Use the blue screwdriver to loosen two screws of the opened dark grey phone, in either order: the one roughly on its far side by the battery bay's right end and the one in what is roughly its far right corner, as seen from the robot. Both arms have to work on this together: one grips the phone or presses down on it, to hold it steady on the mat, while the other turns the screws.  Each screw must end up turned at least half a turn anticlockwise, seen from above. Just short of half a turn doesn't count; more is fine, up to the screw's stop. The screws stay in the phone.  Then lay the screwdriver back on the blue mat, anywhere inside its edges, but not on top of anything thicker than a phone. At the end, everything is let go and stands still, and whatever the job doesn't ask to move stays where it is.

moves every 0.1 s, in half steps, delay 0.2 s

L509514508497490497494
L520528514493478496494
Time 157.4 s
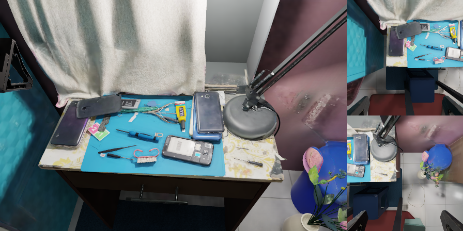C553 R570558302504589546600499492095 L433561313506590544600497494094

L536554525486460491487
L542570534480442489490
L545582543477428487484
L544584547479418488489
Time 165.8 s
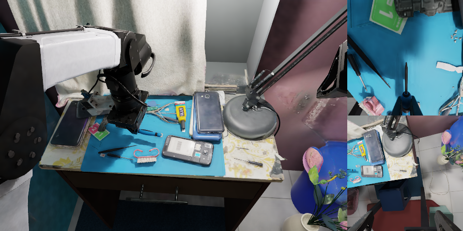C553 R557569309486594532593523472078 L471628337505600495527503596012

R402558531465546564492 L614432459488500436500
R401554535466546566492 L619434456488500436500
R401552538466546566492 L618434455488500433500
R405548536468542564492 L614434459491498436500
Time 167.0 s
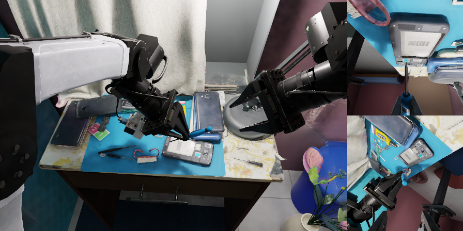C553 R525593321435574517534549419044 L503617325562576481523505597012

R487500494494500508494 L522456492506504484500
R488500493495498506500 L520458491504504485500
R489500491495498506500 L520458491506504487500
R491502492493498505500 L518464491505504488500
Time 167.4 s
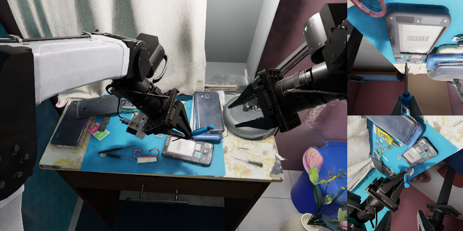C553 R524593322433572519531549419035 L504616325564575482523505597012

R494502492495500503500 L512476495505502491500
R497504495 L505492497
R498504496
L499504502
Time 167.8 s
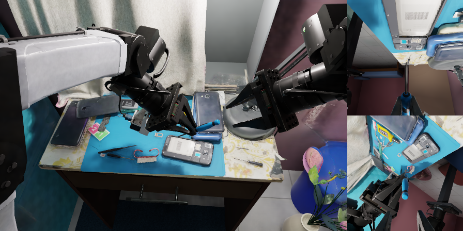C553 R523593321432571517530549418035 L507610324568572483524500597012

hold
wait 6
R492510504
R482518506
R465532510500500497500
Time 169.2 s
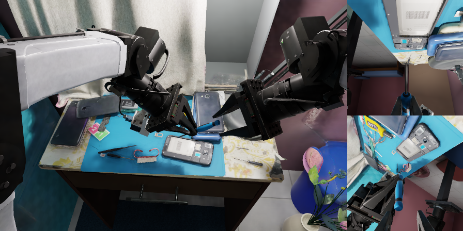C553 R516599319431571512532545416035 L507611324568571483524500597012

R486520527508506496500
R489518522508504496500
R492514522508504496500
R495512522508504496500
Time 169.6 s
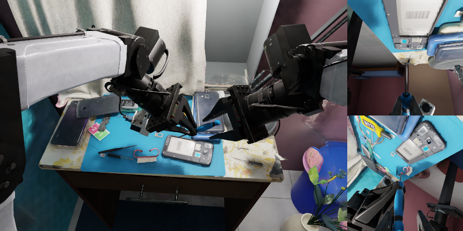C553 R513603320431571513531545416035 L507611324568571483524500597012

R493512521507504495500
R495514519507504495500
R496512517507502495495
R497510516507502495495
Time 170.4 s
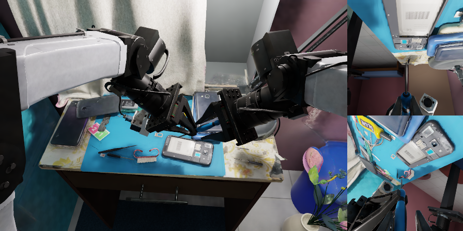C553 R509606322431572514531546417030 L507611324568571483524500597012

R507502511505502497488
R508502509504502495488
R506502508504502495488
R506502508
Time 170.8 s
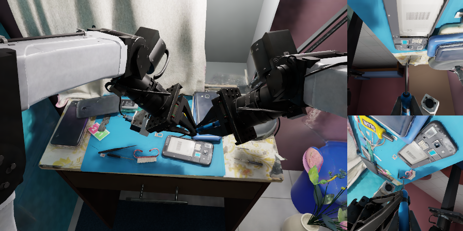C553 R509606323431571514531547417012 L507611324568572483524500597012

R506500508
R505500507
R505500507
R503500505
R505500504
R503500503
R503500503
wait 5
L500500497497500500522
L500500497497500500522
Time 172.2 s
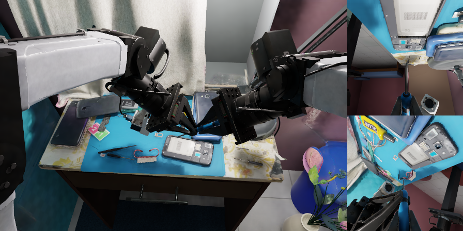C553 R509606323432571515531547417012 L507611325568572483524499597012

R497496500 L501500498497500500514
R490490497499498507490 L502500504
R488490495500496510490 L502500507
R488490495500498510490 L502500507
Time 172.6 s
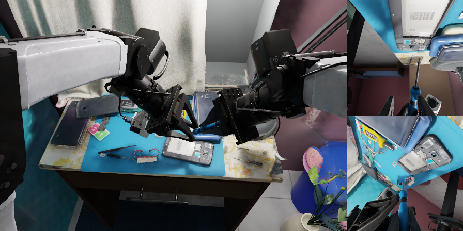C553 R511608324436575517532546417012 L507611323568571481524502597033

R491490495498498509490 L490486510
R491494495499498507490 L475472511
R495496496 L457460514511508499500
R498498496 L440456513520516501500
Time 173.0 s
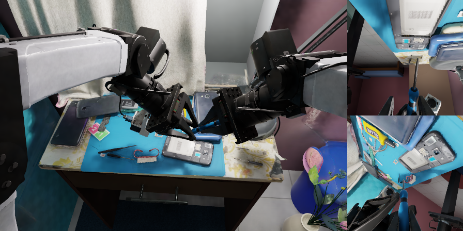C553 R510607324434573517531547418012 L507610324568571482524502597033

L449476505536532501495
L464494496551546501495
R503500500498504496490 L475508492561556501494
R506500502498506493490 L475512495568558502500
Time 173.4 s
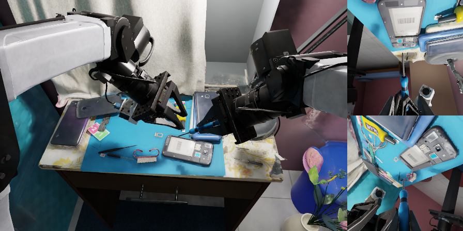C553 R509607324432572516531547418012 L500606327568572484531493595030

R510500503495512488490 L477512502574560501494
R518500507494516482490 L479508506580560501500
R519498508492520478490 L480506512582560501494
R518494510492522475490 L480508515582560501500
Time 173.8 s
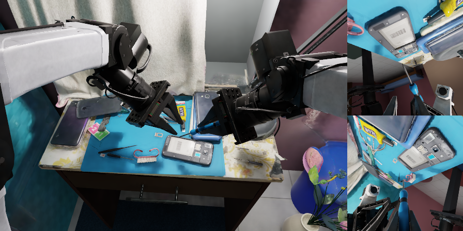C553 R510607324434573516529545415012 L498610326564575485554470579024

R518490512495522475490 L482508519582560501494
R521490512496524473490 L482508519582560501500
R524490512495524472490 L482508519584560502494
R525490510495524472490 L482504522585560500500
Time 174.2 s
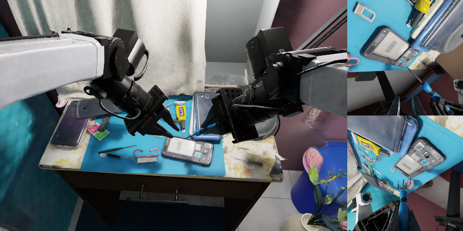C553 R512609324443580518525538411012 L496613325562578491571449548017

R524488512495524472490 L481502526587560499495
R525494510492524472490 L481502529587560499500
R525496508492524472490 L481502529587560499500
R526498509490524471490 L481502529588560500500
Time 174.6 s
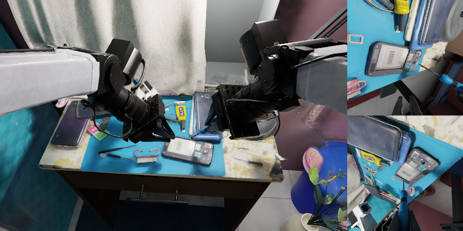C553 R514608325453586521519533407012 L494617325562578498578438509010

R529506506487526471490 L483500530589560499500
R529508506487526471490 L484496528589560499500
R527514504486526470490 L491500529583556496495
R529516503486524470490 L500504528578554497495
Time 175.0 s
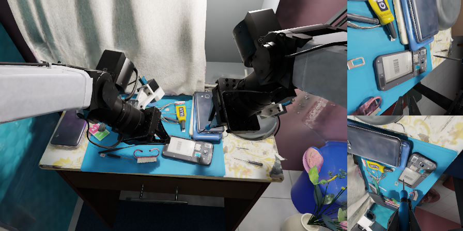C553 R516606327463590523512529405012 L491622325564577505574440468009

R527514504486524470490 L515520528561538496495
R530512504487526469490 L527536527545526496500
R532512503487526469490 L528542523528514497500
R532512503487524469490 L526536516520510498500
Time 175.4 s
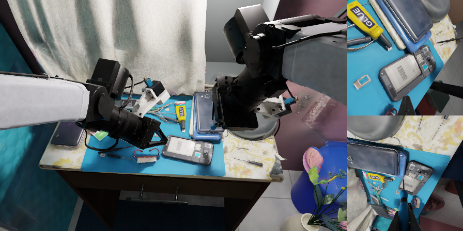C553 R519606328475594521504523403012 L491625328567574511563453438000

R525520498487520471490 L517520514518506497506
R517528496489516475490 L510510513517504498500
R510532490491510480490 L504510511514502499500
R506532492494506485490 L504510508511502499500
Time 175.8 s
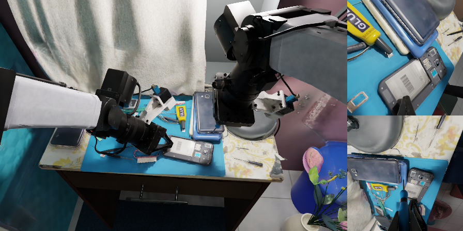C553 R520607329485597520496519402012 L494631329568573512560455434000

R508526494495504488490 L501512506510502500500
R511526493495504488490 L497514503510502500500
R511520496495502488490 L496514502510502500500
R511520496495502488490 L493518499509502502500
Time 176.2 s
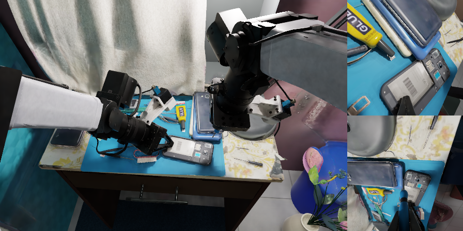C553 R520609328488598518494517402012 L494632330568572514560456433000

R511520496495502488490 L491520498506502502500
R511520496495502488490 L490522497506502502500
R510514498496500489490 L490522497505502504500
R507506498498500493490 L488522495506502505500
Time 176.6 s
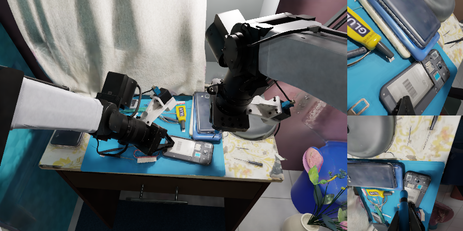C553 R520610328490598517494517402012 L495632330569570514558456432000

R506500499 L488522495505500507500
L488522495505500507500
L487520497503500505500
L487520497503500505500
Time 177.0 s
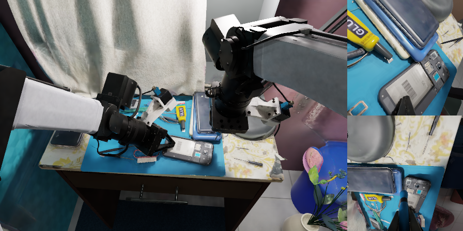C553 R521612328493598517494516402012 L495632330570570514557456431000

L487520497502500507500
L485520496499498507500
R499498502 L487520494496498507500
R497498503 L487518494496496507500
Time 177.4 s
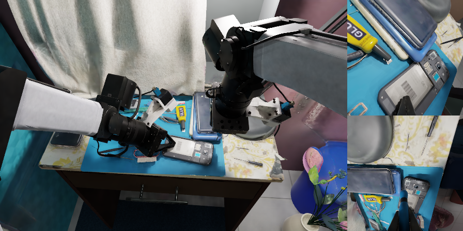C553 R521612327494598516494516401012 L495632330571569515556458429000

R497498503 L487518494496496507500
R497498503 L487518494496496507500
L487518494496496507500
L487518494495496509500
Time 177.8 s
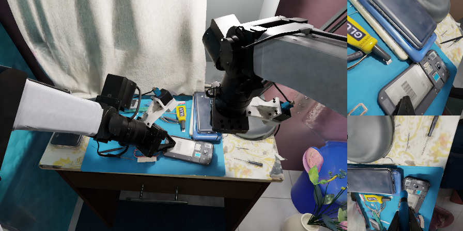C553 R521612328494598516494516401012 L496632330571568515556458428000

L487518494495496509500
R498504496 L487518494495496509500
R496508492496500499490 L487518494495496509500
R496510489 L487520494495496509500
R496512486 L487518494495496509500
R497510487 L487518494495496509500
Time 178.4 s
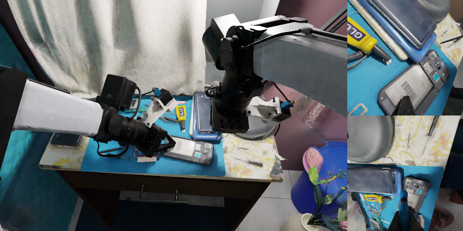C553 R521612327494598516494516401012 L496632330572568516555458428000

R500510487 L487518494495496509500
R502510488 L487520494495496509500
R502510488 L487520494495496509500
R502510488 L487518494495496509500
R502510488 L487518494495496509500
R501506493 L487518494495496509500
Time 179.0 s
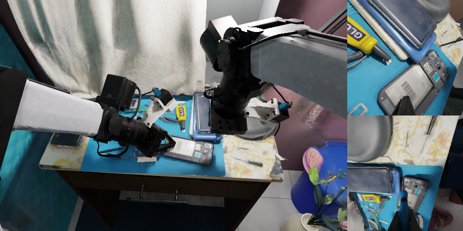C553 R520613327494599515495515401012 L496632330572568516555458428000

L487518494495496509500
R499496502 L487518494495496509500
L487518494495496509500
L487518494495496509500
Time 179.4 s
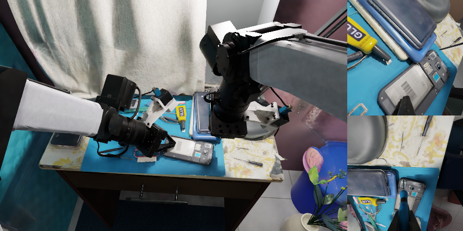C553 R520614326494599514494514401012 L496632330572568516555458428000

L487518494495496509500
R500496500 L487518494495496509500
R500496500 L487518494495496509500
R500496500 L487518494495496509500
R500496500 L487518494495496509500
R500496500 L487518494495496509500
R500496500 L487518494495496509500
L487518494495496509500
L487518494495496509500
L487518494495496509500
L487518494495496509500
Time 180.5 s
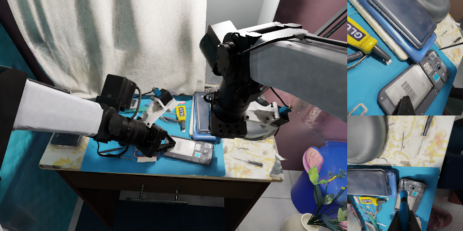C553 R520614326494599514494514401012 L496632330572568516555458428000

L487518494495496509500
R497500500 L487518494495496509500
R496500502 L487518494495496509500
R495498503 L487518494495496509500
R493498505 L487518494495496509500
R495498506 L487518494495496509500
R496498507 L487518494495496509500
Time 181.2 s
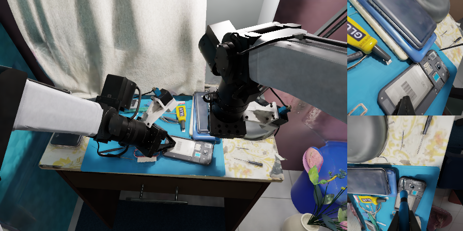C553 R520614325494599515495514401012 L496632330572568516555458428000

R496498507 L487518494495496509500
R498498506 L487518494495496509500
R499498507 L487518494495496509500
R499498507 L487518494495496509500
R499500507 L487518494495496509500
R500504503 L487518494495496509500
R501508498 L487518494495496509500
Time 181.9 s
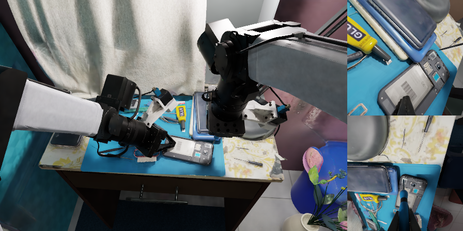C553 R519613326493599516494515401012 L496632330572568516555458428000

R501510498 L487520494495496509500
R501510498 L487518494495496509500
R500508500 L487518494495496509500
R500502500 L487518494495496509500
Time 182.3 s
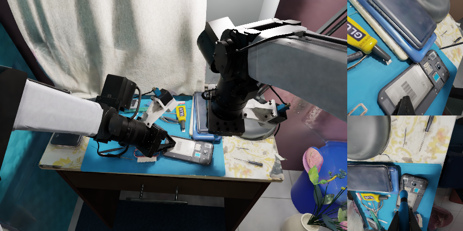C553 R519613326494599515494515401012 L496632330572568516555458428000

L487518494495496509500
L487518494495496509500
L487518494495496509500
R502502501 L487518494495496509500
L487520494494496508500
R500504500 L487518494495496509500
R500506500 L487518494495496509500
R500508500 L487518494495496509500
R500510500 L487518494495496509500
R500512500498500499490 L487518494495496509500
R501512498 L487518494495496509500
R501514498 L487518494495496509500
R501510498 L487518494495496509500
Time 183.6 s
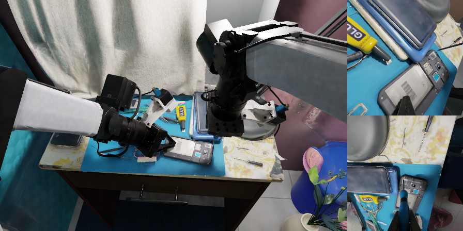C553 R519614326494599514494514401012 L496632330572568516555458428000

R501512498 L487518494495496509500
R501514498498500499490 L487518494495496509500
R503516497 L487520494495496509500
R503518497496500499490 L487518494495496509500
R503516497 L487518494495496509500
R503514497 L487518494495496509500
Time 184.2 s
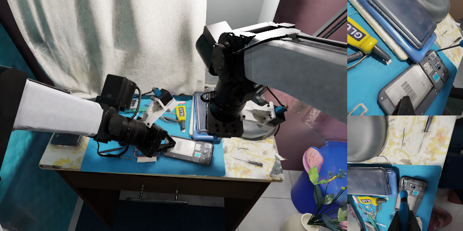C553 R519615326494599513494513401012 L496632330572568516555458428000

R503512497 L487518494495496509500
R501512496 L487518494495496509500
R501512496 L487518494495496509500
R503512497 L487518494495496509500
R503512497 L487518494495496509500
R501512496 L487518494495496509500
R502512494498476496490 L487518494495496509500
R504512493499452492490 L487518494496496507500
R505512491501410486490 L487518497496496507500
R506512489504378483490 L487518497496496507500
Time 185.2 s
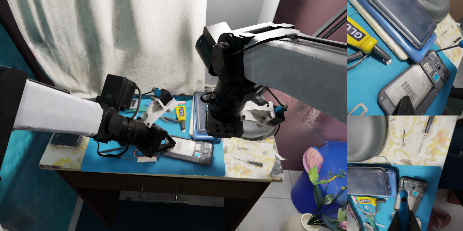C553 R519615326494599513498513401012 L496632330572568516555458428000

R509512486504358480490 L487518494496496507500
R510512488505346478490 L487518494496496507500
R512512489505342478490 L487518494495496509500
R512512489505338478490 L487518494495496509500
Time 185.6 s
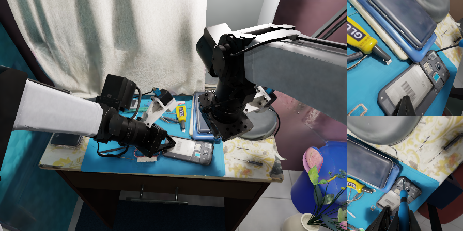C553 R519615326495599513550514414012 L496632330572568516555458428000

R510512490505336478490 L487516497495496509500
R509512492505336478490 L487516497495496509500
R509512495505336478490 L485518496495496509500
R508512496505336478490 L485518496495496509500
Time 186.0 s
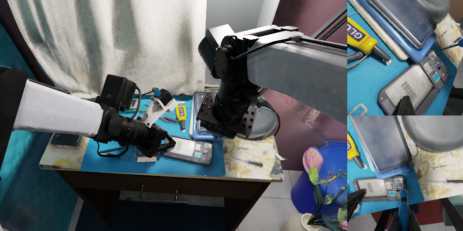C553 R520615325496599512596508473012 L496632330572568516555458428000

R507512498505336478490 L487516497495496509500
R506510499505336478490 L485518496495496509500
R503510500504334480490 L487516497495496509500
R503510500504334480490 L487516497495496509500
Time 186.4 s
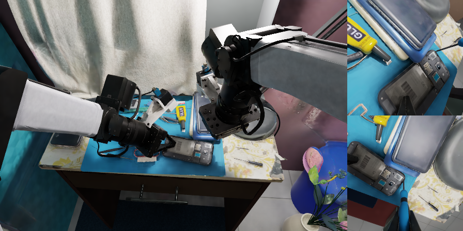C553 R521615326496599513588497548012 L496632330572568516555458428000

R502510501502336478490 L487516497495496509500
R500510503502336478490 L487516497495496509500
R497510503502336478490 L487516497495496509500
R497510503502336478490 L487518497495496509500
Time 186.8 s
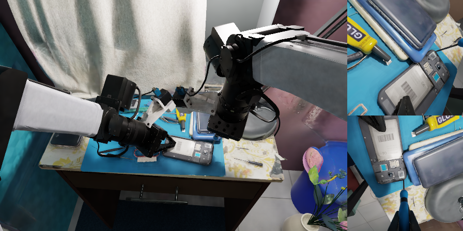C553 R521615327497599514528488595012 L496632330572568516555458428000

R496510502502358481490 L487518494495496509500
R494510501501380486490 L487516497495496509500
R497510497500420490490 L485518496495496509500
R500510497498452493490 L487516497495496509500
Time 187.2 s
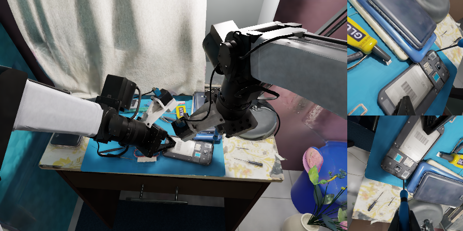C553 R521615328497599514457486589012 L496632330572568516555458428000

R500512497497474497490 L488516495495496509500
R501510496496486499490 L487518494495496509500
R498510496496492499490 L485516496495496509500
R499510494496494499490 L487518494495496509500
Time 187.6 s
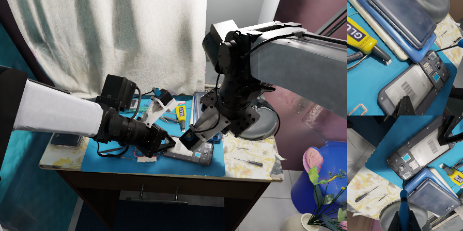C553 R521615328496599515436486576012 L496632330572568516555458428000

R501510496496496499490 L487518497495496509500
R501510496 L487518494495496509500
R500492497502496501490 L485518496495496509500
R498474499506496502490 L488518495495496509500
